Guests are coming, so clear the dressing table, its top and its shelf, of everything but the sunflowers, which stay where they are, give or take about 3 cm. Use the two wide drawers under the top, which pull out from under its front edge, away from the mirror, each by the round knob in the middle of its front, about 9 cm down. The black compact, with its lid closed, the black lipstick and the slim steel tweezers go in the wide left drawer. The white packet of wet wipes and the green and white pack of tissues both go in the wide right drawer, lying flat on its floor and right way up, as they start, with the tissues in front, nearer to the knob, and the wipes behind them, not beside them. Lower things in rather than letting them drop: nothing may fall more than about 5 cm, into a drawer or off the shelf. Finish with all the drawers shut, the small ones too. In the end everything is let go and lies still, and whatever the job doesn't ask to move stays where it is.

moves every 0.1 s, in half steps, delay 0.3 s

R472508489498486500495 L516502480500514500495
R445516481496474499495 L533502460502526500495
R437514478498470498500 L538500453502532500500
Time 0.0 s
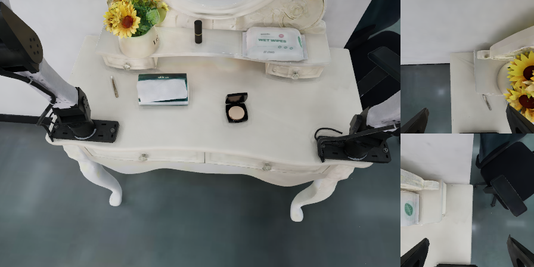C562 R624615405503588548600500493092 L405617427505589545599500489092

R430508470502464498495 L550490445508538497494
R425508467502462498495 L555490443508544497494
R432508470502464498500 L552494449505540495500
R430510470502462498495 L552494449505542495494
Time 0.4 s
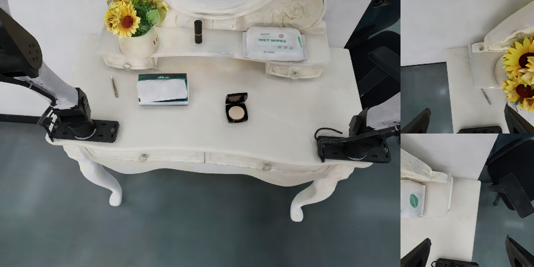C562 R617619403498590544600501504087 L408619422508590542598500480086

R426512469500460498495 L554498445505546495494
R434508472502464498500 L550498449506542497500
R434510472502464498495 L552498447506542497500
R430512468500462498495 L553502443504544498500
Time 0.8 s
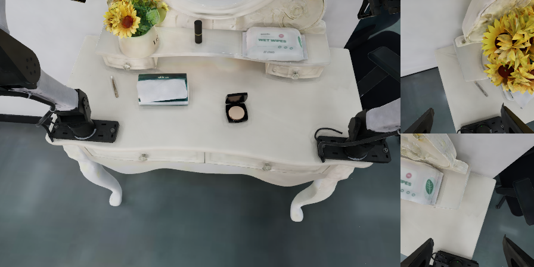C562 R605622398490591541597500523080 L415619414517590540593500462078

R438510473502466498500 L548502448504540498500
R440512473502466498500 L548506446504542500492
R436514468502462498500 L549510439504544500492
R448510472504468498500 L540510447502536500500
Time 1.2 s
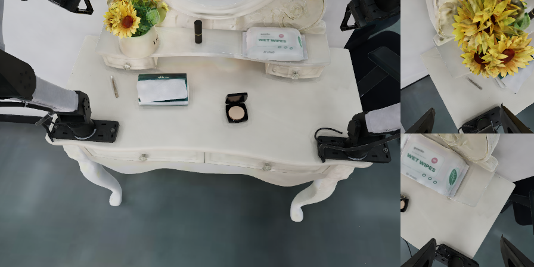C562 R593625393483592536591501542075 L422620406524590536583500444076

R448514470503466496493 L539514445502538502500
R443516465503462496493 L545520440500542504500
R456512471503468496500 L534518449500534504500
R458514469503468494500 L528522450503532506500
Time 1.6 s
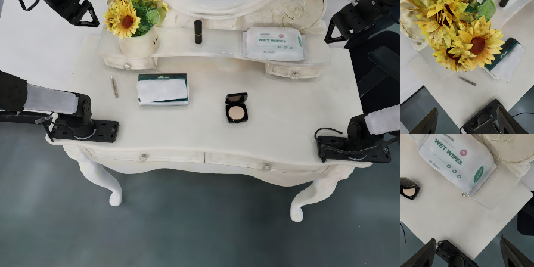C562 R582629387477593529581501559073 L429622397530590531570502428069

R453518462503462494500 L529530444501534510500
R464514470503468496500 L523522457501526508500
R466516468505468493500 L521524459503524508500
R459520461505462493500 L527534454503528510500
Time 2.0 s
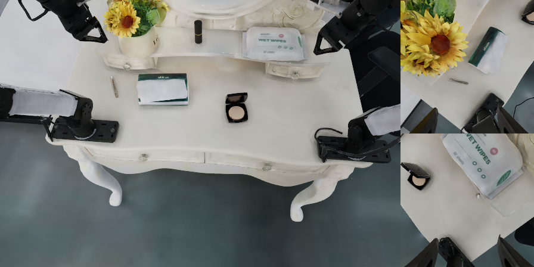C562 R574633381475594523568501573069 L437626388533591523551503414069

R468516468505468493500 L520528463503520508500
R469518466505468493500 L520530463501518510500
R465522462505462491500 L525534457501524512500
R474518467503468494500 L520528465501518510500
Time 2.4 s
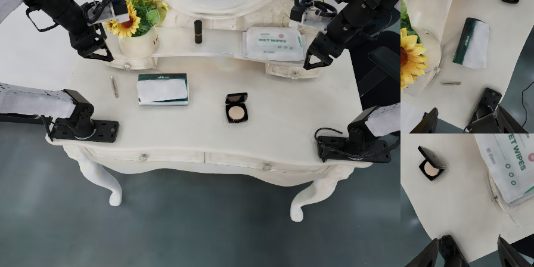C562 R567638374475595516553500585069 L442631378532594515531504405069

R474522467503468492500 L520532465503518510500
R469528460503462490500 L525538461503524512500
R474524467503468490500 L520532467501518510500
R474526467503466490500 L522534465501520512500
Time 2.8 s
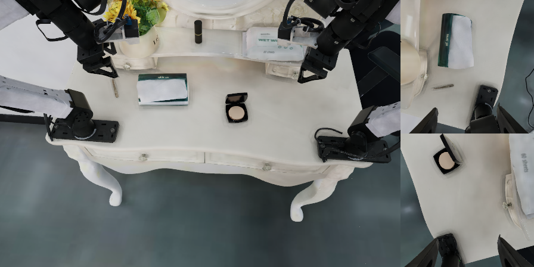C562 R562641367476596512537498593069 L446637371528596510515506401069

R469530462503462490500 L529540458501526512500
R476526467503468492500 L522534465501522510500
R475528463503466490500 L522536463501522512500
R468530458503462490500 L527540454501528512500
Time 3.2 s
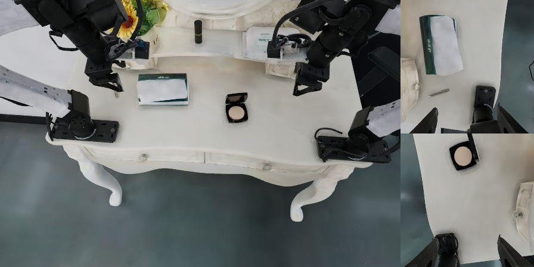C562 R557646360479598507519497598069 L450643363522597506498507400069

R474526467503468490500 L520534463501522510500
R475528465503466490500 L516536464501524512500
R470532457505460489500 L519540457503532512500
R467540446504452487500 L520552449506540517500
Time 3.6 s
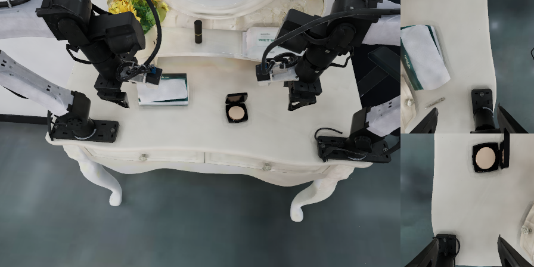C562 R553651352484599503500497600069 L454650355515599503480506402069

R471546445506450485500 L514554448508544519500
R475546447508450487500 L510552452510544519500
R477546448512448486500 L506552455512546517500
R484548450515448488500 L503554459512546517500
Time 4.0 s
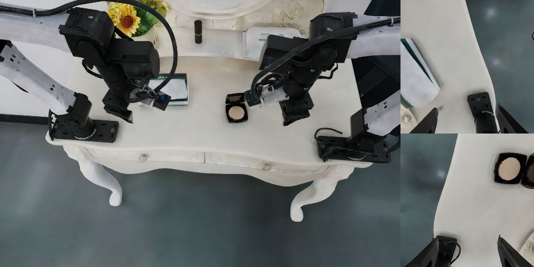C562 R548657344490600500479498598069 L457657347507600502462504408069

R488550451517450488500 L499552462514546516500
R494550454521450489500 L494552465516546518500
R497550456523450491500 L492552467518548516500
R501550462527452493500 L488552469520548516500
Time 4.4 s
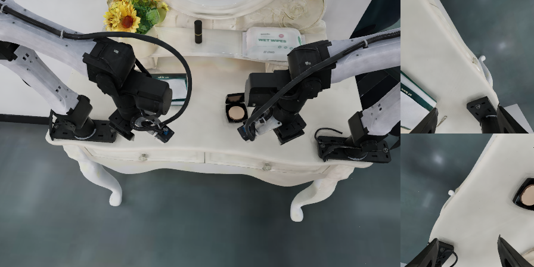C562 R545665334497600503453496588069 L458666339497600507440504420069

R506550465530454494500 L484550472520546516500
R510550468532454496500 L483550474520546516500
R512550470534456498500 L485550476522546515500
R513550472536456498500 L485552478522546515500
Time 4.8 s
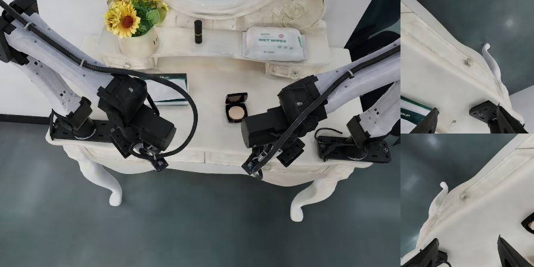C562 R545674324500599513432491572069 L456675332489598518422503438069

R511550474536456498500 L485552478522546515500
R510552481536458498500 L488550481522546513500
R506554487538460495500 L490550483522546515500
R504560501539462491500 L495552491524544515500
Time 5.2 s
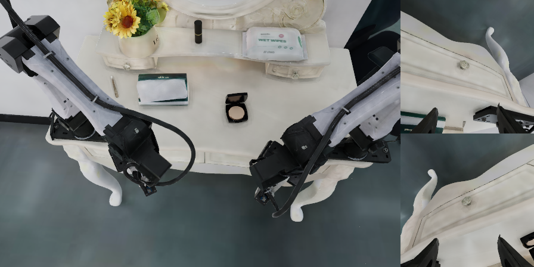C562 R548683317498596528416483551069 L452684327485594532409500458069

R501566512541464487500 L501552496524544515500
R500542516529474490500 L509532495515532506500
R497536521527476491500 L516526496513528504500
R492532519523478493500 L520524496512524502500
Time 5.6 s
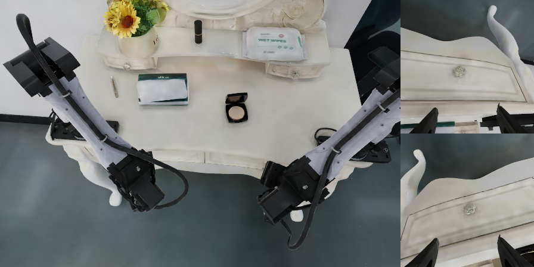C562 R551694314495590543407480530069 L449694325485586548402494480069

R494538519525478491500 L516530498513524504500
R496530517521480491500 L516524496510522503500
R493516509513486494500 L518520496508522503500
R491504505508490499500 L517520494508520503500
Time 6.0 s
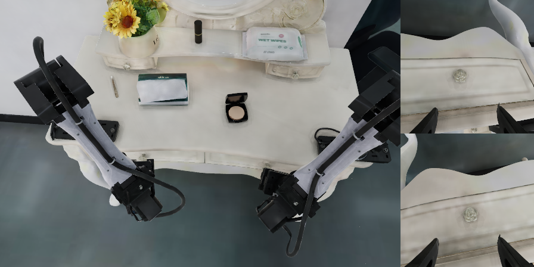C562 R552702317496584554403483518069 L448699327487580558401490492069

R490500501504492501500 L517520494506518503500
R490498499504492501500 L515518494506516501500
R492498499504492500500 L515516494506516501500
R494498499504494500500 L515518492506516501500
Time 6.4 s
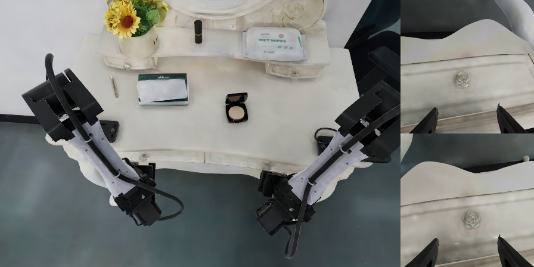C562 R552705319496581559402485513069 L448703329489576564401486499069

R494500499502494500500 L515516492504514501500
R496500497 L513510490502512500500
R496498497 L513506488500508498500
R496500497 L513504488498506498500
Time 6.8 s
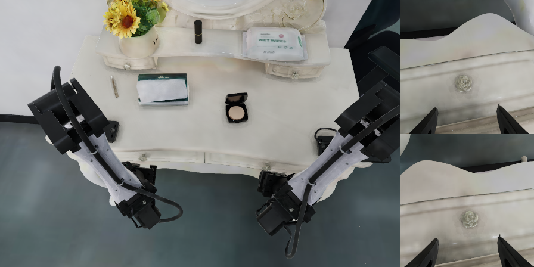C562 R552705319495580559402485511069 L448706330491572568402483504069

R496500499 L513504488
R496500499 L513504488
L513504488
L509502491
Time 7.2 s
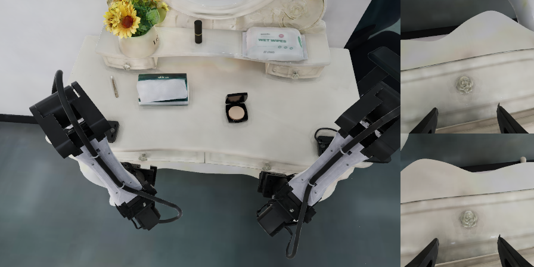C562 R552705319494580560401486509069 L449706330492571569402483506069

L503502496
hold
hold
hold
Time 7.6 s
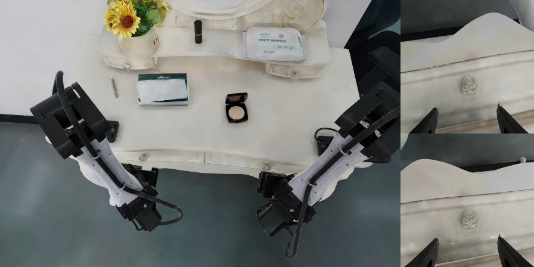C562 R551705319494580560401486509069 L450707329493572569402483508069

hold
R500516520500502500495 L499514520500500498495
R499530538500502500495 L495530541500500498495
R507540560503500496494 L486536566504500503494
R520542576509500491494 L480534581509500507494
R521540568509498489494 L483534575509500507494
R520538560509496489495 L482530567509500507495
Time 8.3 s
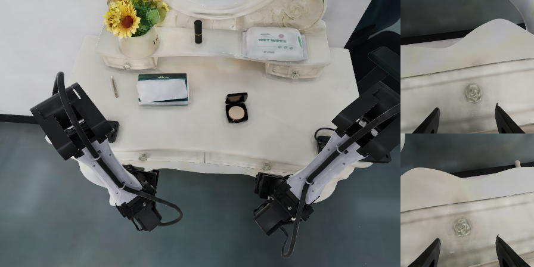C562 R548708319490582557402481510063 L451711329497575566401487510063

R519524542507496491500 L486516548507500507500
R522510530507498491500 L486504534507500505500
R521502520505500491495 L489498522504500503495
R518500518503500494495 L486498520504498503495
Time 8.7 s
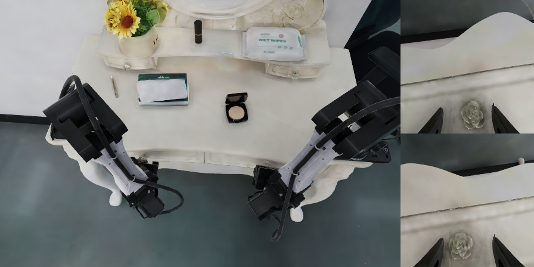C562 R548715327491581558402482510056 L450717338496574567401486510056

R516502516503502496494 L486496520504498503494
R518502516503502496494 L486496518504498503494
R514500512503502496494 L490498513502498504494
R509500509502502498494 L495498509502498502494
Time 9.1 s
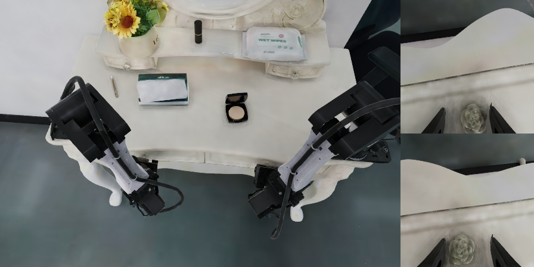C562 R549716329491581558402483509050 L450718339496573568402486510050

R505500505502500498494 L497498504500498502494
R504500503502500500494 L498498502500500500494
R502500502500500500494 L498498502500500500494
R502500500500500500494 L500498500500500500494
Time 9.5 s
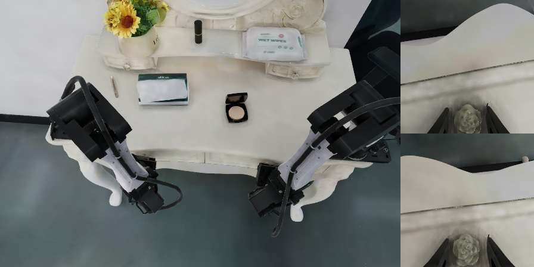C562 R550716330493580559402485509041 L449718341495572569402484509041

R500500498500500500494 L502500498500500500494
R498500498500500500494 L500500498500500500494
R500500498498500500494 L500500498500500500494
R500500498498500500495 L500500498500498500495
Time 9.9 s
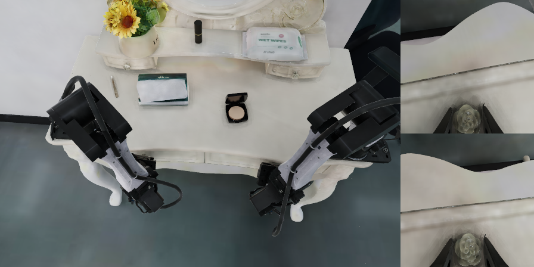C562 R551716331493580560402485509033 L449717342495572569402484509032

R500500498500500500495 L500500498500498500495
R497500474500500500507 L497500474500500500507
R496500448 L496500450
R490500423 L492500422492496503500
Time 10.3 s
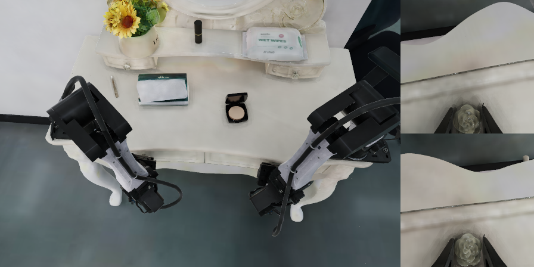C562 R551716331493580560402485509032 L449717342495572569402484510032

R487500399494500503500 L492500402486496504500
R487500393491500505500 L491502398481494506500
R486502391489500505500 L491502394479492509500
R488502389488502503500 L491502392477490509500
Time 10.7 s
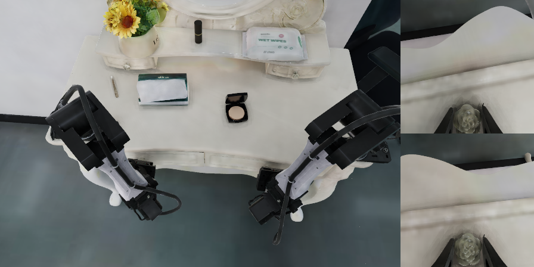C562 R550716326495578563401486509032 L448717336494571571402483509032

R487502383488502503500 L490504386473490509500
R488502407489502505500 L491504410477492507500
R488502407487500506500 L490504404475492507500
R487504399489502505500 L489504397475490509500
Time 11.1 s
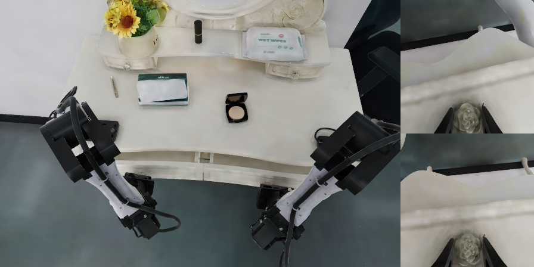C562 R549716313495577564401486508032 L447717324490574567403478509032

R486504385489502505500 L489504382473490511500
R488504403487502506500 L489506399473490507500
R487504399485502508500 L489506395471490508500
R487504393487502506500 L488506391471490510500
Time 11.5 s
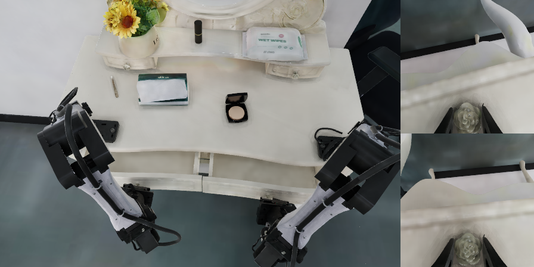C562 R548716303495576564401487508032 L446717314485577562404475508032

R487504381487502506500 L486506375469490512500
R488504401483502508500 L489506395471490508500
R487506399483502508500 L488506389471490508500
R489506395487502506500 L488506385471488510500
